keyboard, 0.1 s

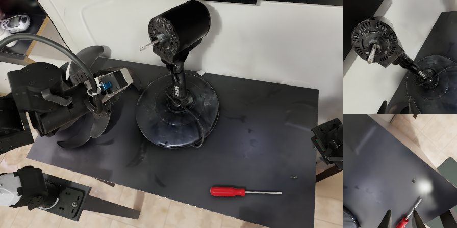R 289 628 183, 0 100 8, 36 8 -93, 23. L -168 427 306, 62 41 67, 36 61 -71, 23. Camera 781, -12 89 44, 99 14 0

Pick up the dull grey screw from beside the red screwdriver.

R> a1 f13 s3 k1 e2 x1 L> d7 f3 s12 i2 e2 l1 x1
